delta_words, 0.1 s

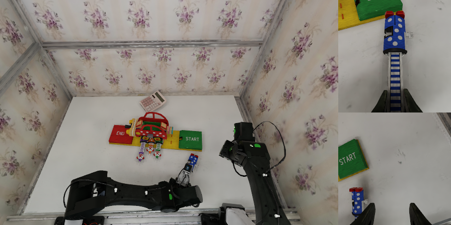R 268 716 368, 5 91 42, 88 16 -45, 50. L 71 820 281, 29 72 62, 90 0 -43, 22. Camera 878, 1 76 65, 100 -1 0

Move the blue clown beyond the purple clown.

R right 0 open 1 L left 33 up 9 near 15 tipaway 1 ccw 4 close 22
